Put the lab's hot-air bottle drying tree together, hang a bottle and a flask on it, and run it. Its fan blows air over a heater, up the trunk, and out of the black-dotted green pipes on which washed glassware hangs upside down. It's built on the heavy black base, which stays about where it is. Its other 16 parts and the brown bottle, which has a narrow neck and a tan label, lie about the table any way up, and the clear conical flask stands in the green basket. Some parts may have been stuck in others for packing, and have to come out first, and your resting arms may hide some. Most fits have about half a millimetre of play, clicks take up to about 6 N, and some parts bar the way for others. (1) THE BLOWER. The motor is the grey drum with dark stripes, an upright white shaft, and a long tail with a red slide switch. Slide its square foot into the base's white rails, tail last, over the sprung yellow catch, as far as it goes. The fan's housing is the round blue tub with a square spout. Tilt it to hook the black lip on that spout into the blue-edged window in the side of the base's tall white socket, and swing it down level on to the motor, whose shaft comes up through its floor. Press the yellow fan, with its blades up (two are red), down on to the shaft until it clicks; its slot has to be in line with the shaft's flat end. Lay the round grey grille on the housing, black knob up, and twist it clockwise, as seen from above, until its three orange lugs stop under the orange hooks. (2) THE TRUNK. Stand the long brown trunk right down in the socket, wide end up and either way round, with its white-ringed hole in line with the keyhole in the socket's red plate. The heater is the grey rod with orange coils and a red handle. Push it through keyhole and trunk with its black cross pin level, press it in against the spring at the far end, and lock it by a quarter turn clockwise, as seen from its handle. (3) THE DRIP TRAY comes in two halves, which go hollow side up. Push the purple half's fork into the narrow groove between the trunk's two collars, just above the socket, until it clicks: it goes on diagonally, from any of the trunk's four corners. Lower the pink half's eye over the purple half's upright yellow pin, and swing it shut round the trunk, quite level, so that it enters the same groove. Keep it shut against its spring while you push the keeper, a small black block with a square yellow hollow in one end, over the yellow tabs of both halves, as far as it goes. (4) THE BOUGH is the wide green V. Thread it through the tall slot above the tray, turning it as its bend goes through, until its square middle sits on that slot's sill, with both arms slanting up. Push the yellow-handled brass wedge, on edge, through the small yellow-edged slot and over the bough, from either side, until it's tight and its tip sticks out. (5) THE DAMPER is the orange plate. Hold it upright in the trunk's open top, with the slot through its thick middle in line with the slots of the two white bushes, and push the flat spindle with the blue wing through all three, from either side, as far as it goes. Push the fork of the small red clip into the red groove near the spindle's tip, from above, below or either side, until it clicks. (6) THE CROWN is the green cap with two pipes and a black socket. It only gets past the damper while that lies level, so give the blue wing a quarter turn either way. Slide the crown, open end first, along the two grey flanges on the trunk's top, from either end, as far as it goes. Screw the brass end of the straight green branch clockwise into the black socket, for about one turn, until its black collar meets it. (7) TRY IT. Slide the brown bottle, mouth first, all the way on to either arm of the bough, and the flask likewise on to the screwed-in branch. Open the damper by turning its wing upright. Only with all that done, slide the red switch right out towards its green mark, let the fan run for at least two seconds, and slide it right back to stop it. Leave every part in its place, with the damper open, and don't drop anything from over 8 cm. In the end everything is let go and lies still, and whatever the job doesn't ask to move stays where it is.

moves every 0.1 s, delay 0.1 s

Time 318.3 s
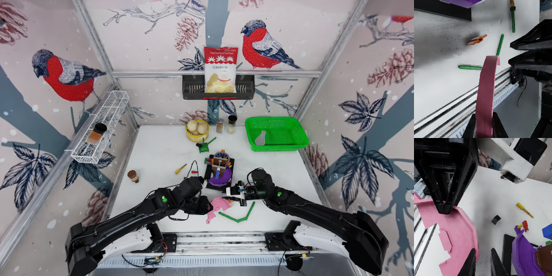C550 R518684326409541508498475597017 L503687312565575509575437482016

R513504493497497497500 L500497500
R511503493497497498500 L500497500
R510501494498497499500 L500498501
R510500494498497499500
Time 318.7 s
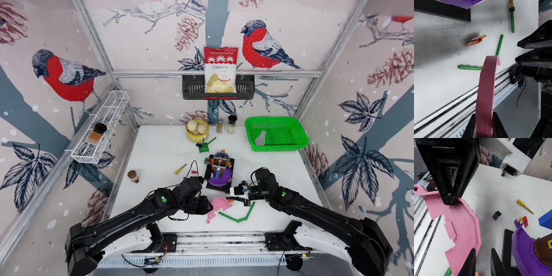C550 R522683326410542508497476597017 L503686312566574509575436482016

R509500495498497499500
R506501495498497499500
R503501495498497499500
R501500495498498500500
